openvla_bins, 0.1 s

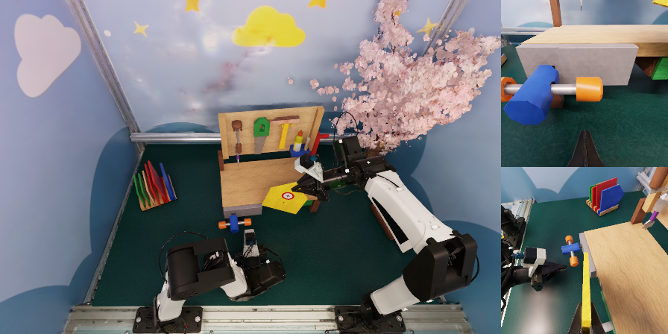R 138 64 757, -85 27 46, 13 -73 67, 6. L -9 247 878, -13 -64 76, 99 -9 10, 0. Camera 897, 1 -63 -77

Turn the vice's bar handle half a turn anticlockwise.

126 125 132 132 129 115 0 128 128 128 128 128 128 0
